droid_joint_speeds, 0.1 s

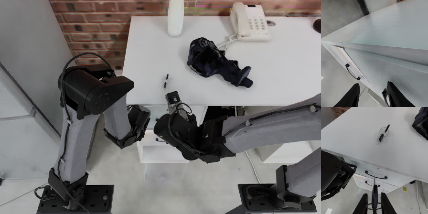R joints 73 92 46 -4 49 34, 225 8 476, 84 18 -51, 27 -95 12, 22. L joints -37 123 29 48 -17 -97, 325 125 289, 70 -16 -70, 63 -34 70, 44. Camera -126 58 1002, 60 -1 -80, -1 -100 1

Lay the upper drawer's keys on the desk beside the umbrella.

[-0.41, -0.11, 0.44, -0.58, -0.41, -0.72, 0.82, 0.04, -0.01, 0.01, 0.01, 0.05, 0.06, 0.45]
